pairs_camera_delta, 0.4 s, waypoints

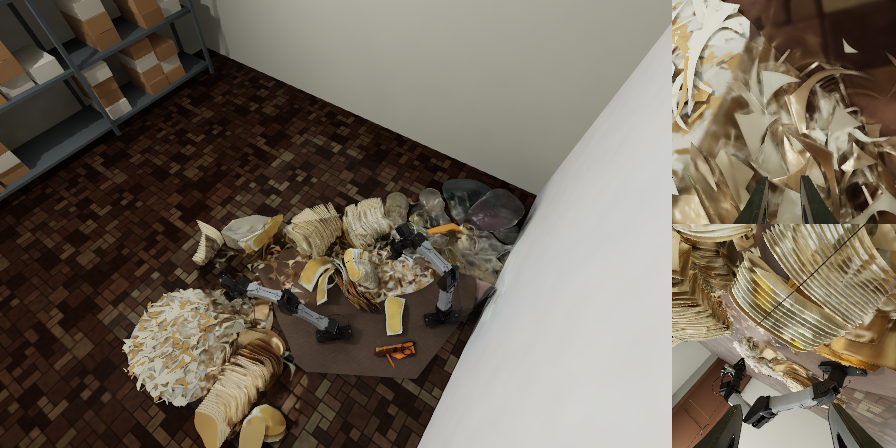R 266 163 1911, -69 42 58, 55 83 6, 61. L -596 395 1944, -52 30 80, 64 -49 59, 24. Camera 1973, 0 -55 -83

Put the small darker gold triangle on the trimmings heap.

R: position x=+0 y=+0 z=+0 rotation rx=+0.0 ry=-0.1 rz=+0.0 grip=+1 | L: position x=-43 y=+89 z=-98 rotation rx=+9.9 ry=-18.2 rz=-19.0 grip=-6
